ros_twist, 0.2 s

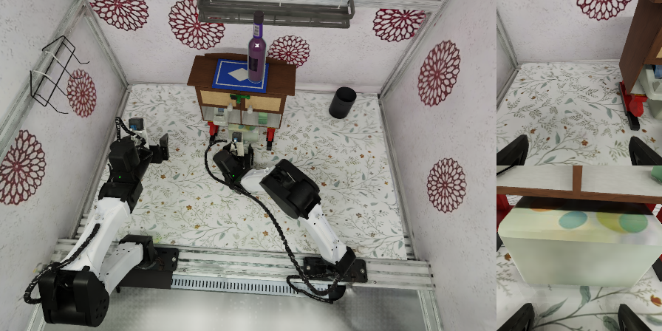R 437 29 21, 94 -8 -35, -7 -100 4, 70. L 337 298 214, 94 -2 -34, -2 -100 0, 84. Camera -122 -21 935, 46 1 -89, 5 -100 1

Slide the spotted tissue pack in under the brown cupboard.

right_twist: {linear: {x: -0.025, y: 0.003, z: 0.009}, angular: {x: -0.01, y: 0.00, z: 0.01}}
right_gripper: {position: 0.070}
left_twist: {linear: {x: 0.000, y: 0.000, z: 0.000}, angular: {x: 0.00, y: 0.00, z: 0.00}}
left_gripper: {position: 0.085}
